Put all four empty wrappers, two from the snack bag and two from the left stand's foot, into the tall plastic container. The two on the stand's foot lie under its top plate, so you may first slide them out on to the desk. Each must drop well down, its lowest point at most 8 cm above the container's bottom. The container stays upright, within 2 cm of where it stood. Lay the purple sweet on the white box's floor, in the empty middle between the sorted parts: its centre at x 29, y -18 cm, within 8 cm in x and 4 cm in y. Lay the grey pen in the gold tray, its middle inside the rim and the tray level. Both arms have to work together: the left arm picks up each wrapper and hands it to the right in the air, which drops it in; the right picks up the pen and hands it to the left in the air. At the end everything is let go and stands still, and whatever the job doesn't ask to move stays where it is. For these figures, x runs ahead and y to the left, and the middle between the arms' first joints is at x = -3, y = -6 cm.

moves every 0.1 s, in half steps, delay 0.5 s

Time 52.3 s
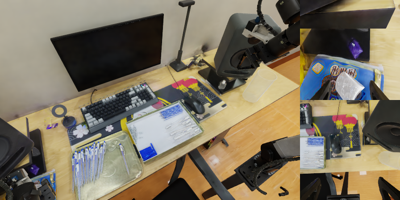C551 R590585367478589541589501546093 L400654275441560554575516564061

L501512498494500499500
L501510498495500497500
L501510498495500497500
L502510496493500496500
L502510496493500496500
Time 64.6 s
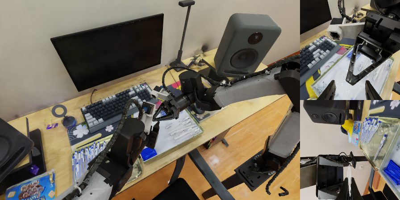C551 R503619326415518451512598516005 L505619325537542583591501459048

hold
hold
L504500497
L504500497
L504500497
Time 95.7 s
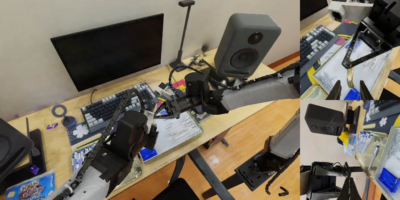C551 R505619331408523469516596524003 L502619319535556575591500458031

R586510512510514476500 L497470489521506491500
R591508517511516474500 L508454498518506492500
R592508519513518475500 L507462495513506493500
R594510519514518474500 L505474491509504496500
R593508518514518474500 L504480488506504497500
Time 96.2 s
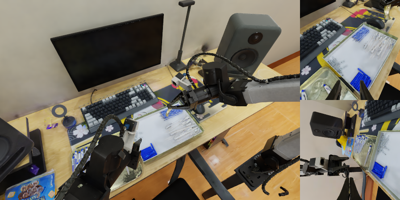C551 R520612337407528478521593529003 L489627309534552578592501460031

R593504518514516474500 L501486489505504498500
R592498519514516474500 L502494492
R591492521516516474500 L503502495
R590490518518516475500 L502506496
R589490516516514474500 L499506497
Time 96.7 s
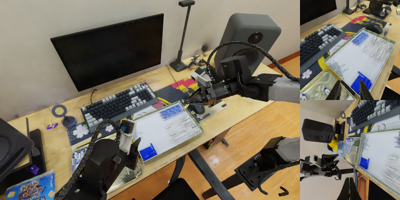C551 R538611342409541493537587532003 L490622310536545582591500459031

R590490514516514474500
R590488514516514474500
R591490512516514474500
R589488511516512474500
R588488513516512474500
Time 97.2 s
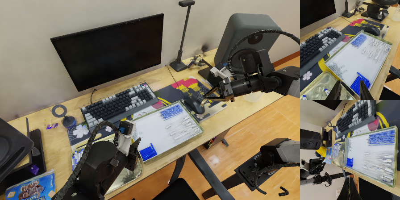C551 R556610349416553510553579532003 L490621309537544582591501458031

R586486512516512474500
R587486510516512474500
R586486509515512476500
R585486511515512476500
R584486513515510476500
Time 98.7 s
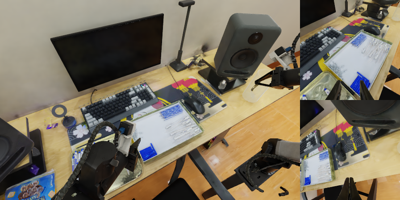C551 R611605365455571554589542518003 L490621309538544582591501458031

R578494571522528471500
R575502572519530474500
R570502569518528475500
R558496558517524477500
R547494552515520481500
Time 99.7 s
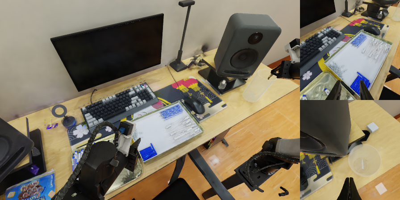C551 R635606384493567574599511499003 L490621309538544582591501458031

R517496523508510493500
R517496523508510493500
R516496520506508492500
R512496516506508494500
R508496511504506497500
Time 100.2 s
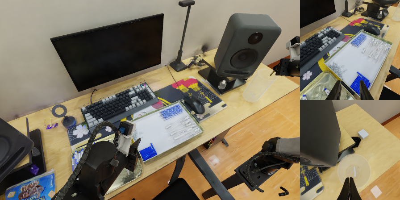C551 R640606389502564577600505493003 L490621309538544582591501458031

R505496507
R503496506
R503496506
R503496506
R502496505
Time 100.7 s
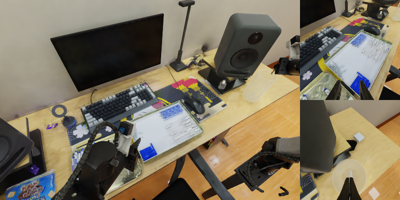C551 R642606391507562578599502490003 L490621309538544582591501458031

R502496505
R501496503
hold
hold
hold
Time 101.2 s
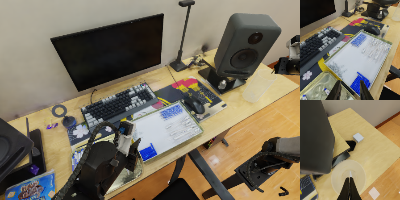C551 R643606391508561579599502488003 L490621309538544582591501458031

R499524515501510498500
R498550529501522498500
R500554525500522500500
R510552515500520500500
R518536509505518498500
R514526508505512498500
R511524506503508499500
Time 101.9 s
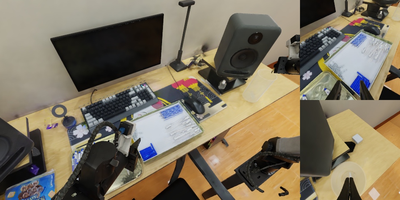C551 R641608394511560579599501486003 L490621309538544581591501458031

R507512504
R504506500
R503504499
R501506498
R500508496498500499529
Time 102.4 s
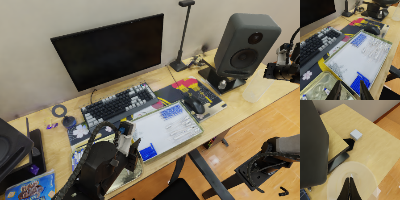C551 R642617396516562577597502478003 L490621309538544581591501458031

R500508496498500499529
R500508496498500499516
R501504498
hold
hold
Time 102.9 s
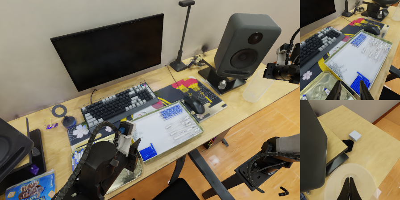C551 R642617396518560578597502477015 L490621309538544581591501458031

hold
hold
R493470483500500500478
R487440466500500500478
R469442443500500500488
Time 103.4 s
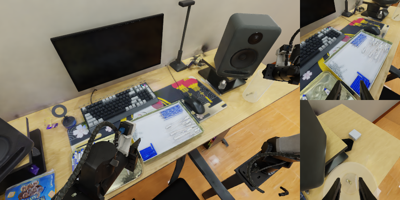C551 R642618396518561577597502476031 L490621309538544581591501458031

R453450432
R455478440
R449520439489502499500
R447542438480504496500
R450542444480504494500
R453538452478504486500
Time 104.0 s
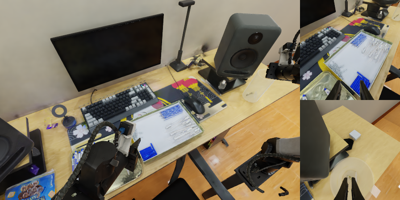C551 R639609390518558580597501478008 L490621309538544581591501458031

R454542459474506477500
R460542465474506477500
R464548465469508472500
R466550466466510466500
R477538472472508472500
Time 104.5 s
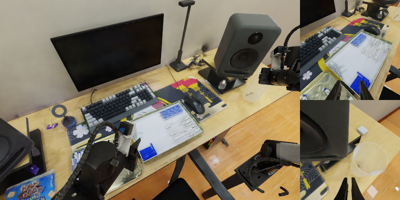C551 R626612382517561577598495482008 L490621309538544581591501458031

R472528476473508470500
R472520480477510467500
R472512485481508472500
R470522488478506470500
R472524492478508465500
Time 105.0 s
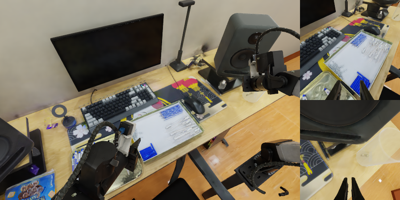C551 R610623377523572566597476492008 L490621309538544581591501458031

R479516498482508470500
R479514500483504473500
R489508503485506474500
R484510517483504473500
R481516519481502472500
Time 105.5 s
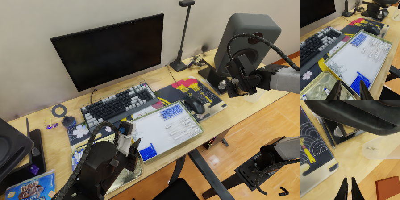C551 R601630376536575555591458498008 L490621309538544581591501458031

R481520531479502471500
R481520544478500470500
R490512536482500474500
R497510539482500474500
R503508545479498471500
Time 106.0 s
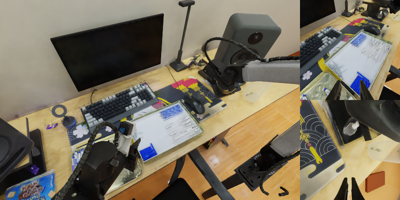C551 R592637381546576547584446506008 L490621309538544581591501458031

R502508551481498472500
R505514555478496473500
R512514554477496472500
R513510552477498472500
R510514553477496472500
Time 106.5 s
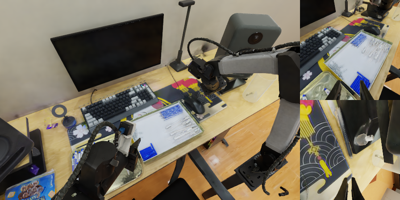C551 R584642393552575541578439511008 L490621309538544581591501458031

R510516553474496468500
R511514547473496470500
R520514540475496471500
R528510524474498472500
R531506519476498473500
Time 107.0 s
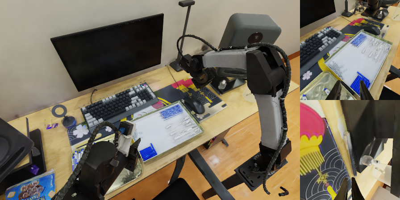C551 R580647407557573538574434516008 L490621309538544581591501458031

R530502507479498475500
R539504496480498478500
R544504490481498481500
R545504492484500483500
R540504494486500484500
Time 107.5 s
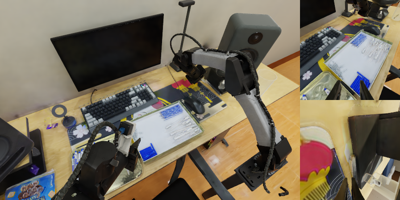C551 R577651421562570535568430521008 L490621309538544581591501458031

R538506493487500486500
R535510494487500486500
R536510496489500487500
R538512497490500488500
R532512495490500488500
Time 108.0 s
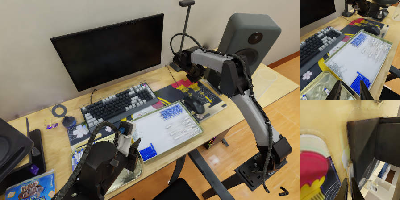C551 R580652422564569532565428524008 L490621309538544581591501458031

R528510490489500487500
R521500491492500489500
R521500491492500489500
R521500491492500489500
R522500489490500488500
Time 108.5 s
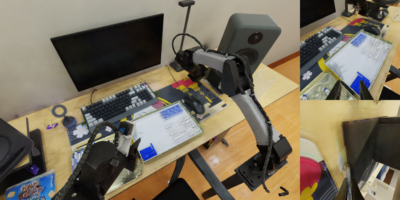C551 R583654423565569531565428525008 L490621309538544581591501458031

R520502488490500490500
R517502489491500491500
R511504492494500494500
R505502496
hold
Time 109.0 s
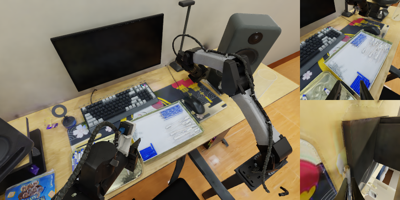C551 R584653423566568531563427526008 L490621309538544581591501458031

hold
hold
hold
hold
R505502503
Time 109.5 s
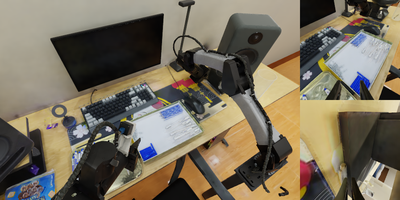C551 R586654422568567529561426528008 L490621309538544581591501458031

R512504507
R518508509
R522504514
R518502517
R516498517507500504500
R505498516506500506500
R501502512505500507500
R499504511507500508500
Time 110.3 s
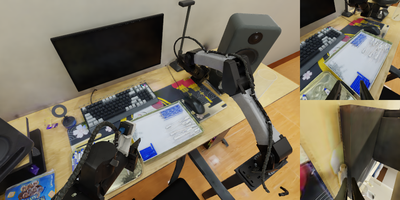C551 R589656422569567527560426530008 L490621309538544581591501458031

R499508511507502508500
R499508511506502510500
R497504510506502510500
R498504508504502509500
R498502508504502509500
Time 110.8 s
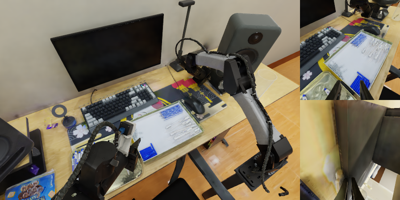C551 R591657423571565528558424531008 L490621309538544581591501458031

R493502510504502509500
R487502511504500509500
R482502513504498509500
R476502515504496509500
R471502516504496509500
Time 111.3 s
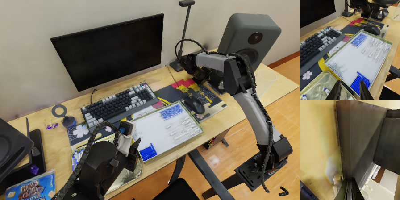C551 R590658423570565529558425531008 L490621309538544581591501458031

R467502514503494506500
R468502513503494506500
R469502506502494505500
R465502506502494505500
R461502509502492505500
R468492505500494504500
R477482501498496504500
R480480496495496513518
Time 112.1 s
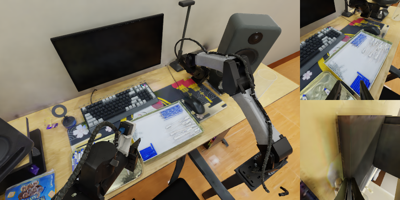C551 R589658425569566530559425530008 L490621309538544581591501458031

R478482490489496521518
R474488484485494533510
R469488481481494544500
R469482486486496540500
R464482490486496543500
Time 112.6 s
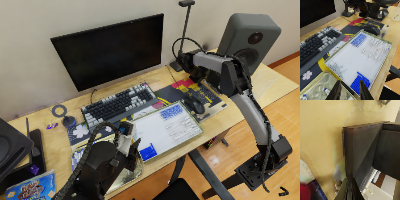C551 R586656427567566533559425531016 L490621309538544581591501458031

R459482487485494544500
R460478490490494540500
R455476487489494542500
R454478484490494540500
R456478488491494534500
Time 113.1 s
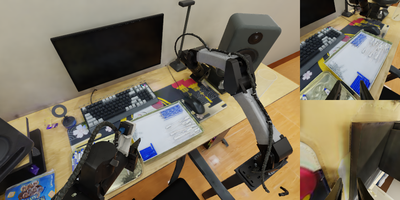C551 R586658425557578526568437539025 L490621309538544581591501458031

R456478488494494528500
R458478489497496523500
R458478489499496520500
R458478489499496520500
R458478489499496520500
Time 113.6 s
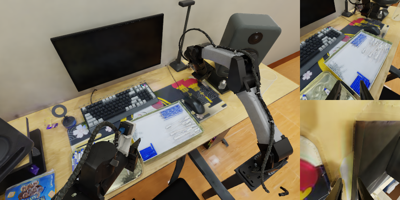C551 R585658424545587521576451542025 L490621309538544581591501458031

R460480490500496518500
R472486494501496512500
R496486500
R513490505
R516494508503504495500
